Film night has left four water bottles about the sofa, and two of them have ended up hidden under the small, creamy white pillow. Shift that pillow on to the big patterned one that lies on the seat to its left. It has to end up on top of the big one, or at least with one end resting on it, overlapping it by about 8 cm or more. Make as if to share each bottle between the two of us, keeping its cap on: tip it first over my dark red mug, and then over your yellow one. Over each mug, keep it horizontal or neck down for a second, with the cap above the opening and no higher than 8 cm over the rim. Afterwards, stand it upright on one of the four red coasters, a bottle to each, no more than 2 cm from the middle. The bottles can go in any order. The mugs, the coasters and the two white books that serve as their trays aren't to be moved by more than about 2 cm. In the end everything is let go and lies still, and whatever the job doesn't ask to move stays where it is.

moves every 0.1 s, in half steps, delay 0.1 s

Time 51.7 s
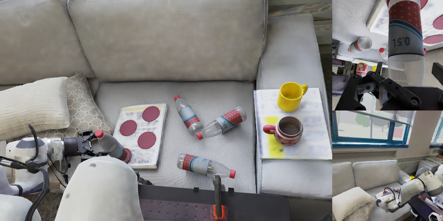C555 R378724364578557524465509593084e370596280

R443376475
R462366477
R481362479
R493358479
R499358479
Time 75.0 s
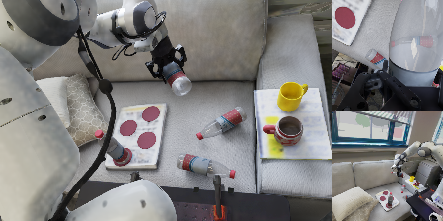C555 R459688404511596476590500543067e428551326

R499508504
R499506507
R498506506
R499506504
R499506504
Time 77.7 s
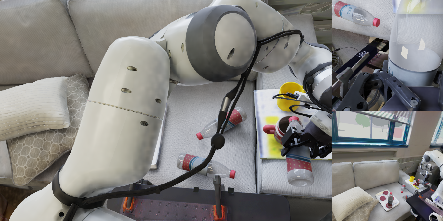C555 R544714328448582476585548479067e490578327

R490496500495502506490
R497496495496502505490
R502498494
R504498495
R504498498
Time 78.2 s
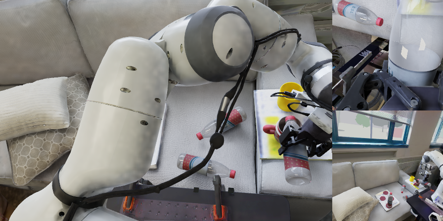C555 R542713328446580474584550480067e490579328

hold
hold
hold
hold
hold
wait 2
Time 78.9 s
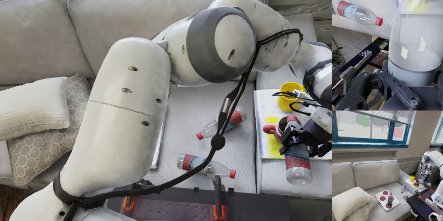C555 R543713328446580474584550478067e490579327

hold
R496500502
R498500503
hold
hold
hold
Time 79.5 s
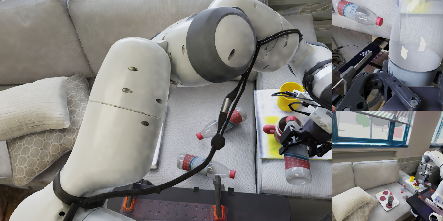C555 R542713328446580474584550479067e490579327

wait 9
R504498521510500497490
R509498540521500496490
R516498569533500493490
R520498590543500494490
R517498575539500496490
R517496575527500498490
R519498579517498498490
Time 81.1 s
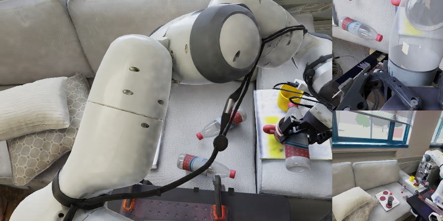C555 R545712340448585487585550485067e492576326

R523502587511498499490
R520502593493500502490
R520506593474500507490
R520512577463498508490
R522524566458496508490
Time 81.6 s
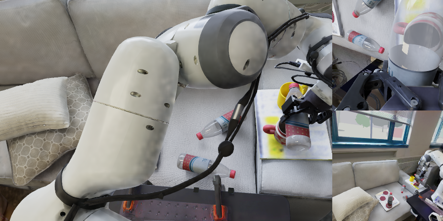C555 R549707356448584488585550485067e494580325

R514534540469496506490
R506542518482496503490
R498542503490494503490
R491534498493494502490
R484524500495494503490
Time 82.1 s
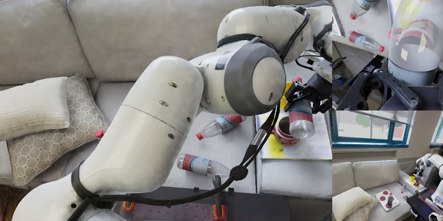C555 R553708362447582477584549477067e500595321

R482520501495494503490
R484518500496496502490
R490514500
R496508499
hold
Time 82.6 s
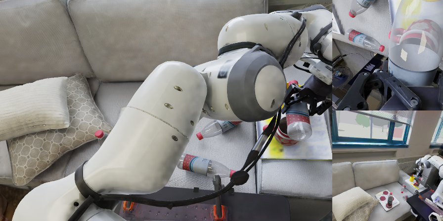C555 R551711362446580474584550478067e500599321

R502496501
R500494503
R498482506511500499490
R497470507521500499490
R497452510535500497490
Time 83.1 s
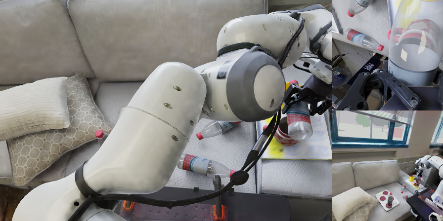C555 R552711362447581474585549479067e500598321

R494434508545500495490
R488420506552500496490
R479414501555500495490
R471418498552500496490
R467424494549500496490
